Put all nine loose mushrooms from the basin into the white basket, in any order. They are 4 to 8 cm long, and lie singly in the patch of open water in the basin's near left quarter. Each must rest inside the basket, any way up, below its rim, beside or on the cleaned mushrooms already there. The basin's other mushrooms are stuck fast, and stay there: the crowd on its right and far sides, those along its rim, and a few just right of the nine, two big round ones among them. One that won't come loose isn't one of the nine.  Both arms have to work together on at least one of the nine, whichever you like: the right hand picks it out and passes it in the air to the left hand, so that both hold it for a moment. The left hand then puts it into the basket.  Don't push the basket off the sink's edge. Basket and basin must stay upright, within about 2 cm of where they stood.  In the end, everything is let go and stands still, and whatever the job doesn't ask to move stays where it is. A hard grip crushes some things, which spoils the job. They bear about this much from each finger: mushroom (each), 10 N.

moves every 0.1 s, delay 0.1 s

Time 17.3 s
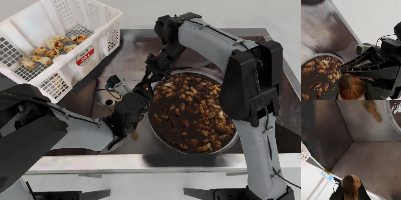C562 R495625334444579477581546463019 L496620332527525593555417507036

L500500500500500500495
L500499500500500500495
L500499500500500500495
L500499500500500500495
L500499500500500500495
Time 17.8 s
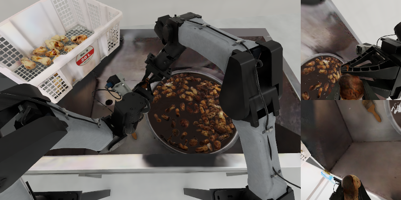C562 R495625334444579477581546463019 L496620332527526593555417507030

hold
hold
L500499500500500500509
hold
hold
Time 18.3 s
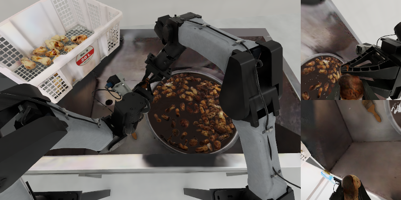C562 R495625334444579477581546463019 L496620332527526593555417507030

hold
R500500500500500500519
R500500500500500500519
R500500500500500500510 L500498500
L500497500
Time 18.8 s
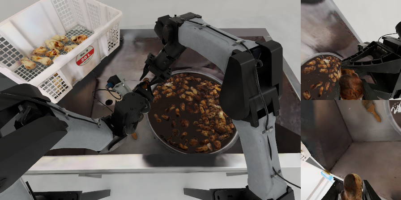C562 R496625334444580477581546463037 L496621332528527592556417507030

L500497500
L500497500
R504500507 L496495488
R507499515 L493491476
R509503521 L482484473499499500500
R511512525504499501500 L475477477498498501500
R511518519 L474478484497498500500
